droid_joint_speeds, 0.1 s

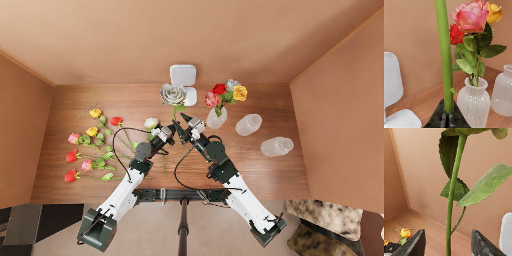R joints 38 72 63 8 -6 5, 325 18 424, 72 69 3, 69 -72 -9, 40. L joints -24 72 33 41 20 -2, 338 28 307, 72 -70 3, -70 -72 0, 4. Camera 149 -7 998, 24 -4 -97, 1 -100 4

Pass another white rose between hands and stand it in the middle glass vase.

[0.02, 0.25, 0.22, 0.03, 0.03, -0.02, 0.67, 0.00, 0.00, 0.00, 0.00, 0.00, 0.00, 1.00]
